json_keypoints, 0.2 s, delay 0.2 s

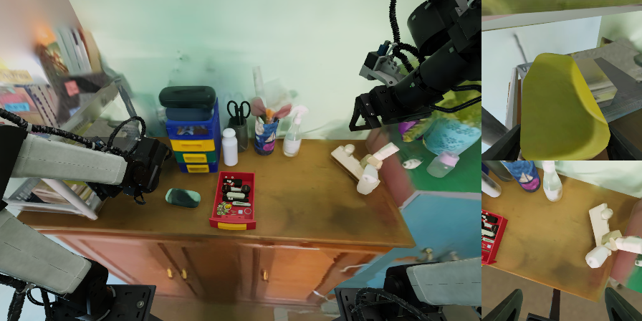R 288 -269 293, 42 13 -90, 29 -96 0, 81. L 290 399 123, 36 90 -25, 92 -38 -4, 82. Camera -90 1 564, 70 2 -72, 2 -100 -1
{"right": {"points": [237.5, -284.5, 400.8, 273.4, -220.8, 293.1, 302.2, -317.1, 292.7]}, "left": {"points": [247.0, 291.0, 152.8, 337.2, 379.5, 121.0, 243.4, 418.4, 125.5]}}

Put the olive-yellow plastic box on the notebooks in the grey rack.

{"right": {"points": [254.8, -237.3, 378.5, 279.3, -169.3, 270.4, 322.0, -260.1, 269.5]}, "left": {"points": [256.4, 295.8, 147.8, 322.7, 397.4, 122.8, 264.7, 417.1, 123.9]}}
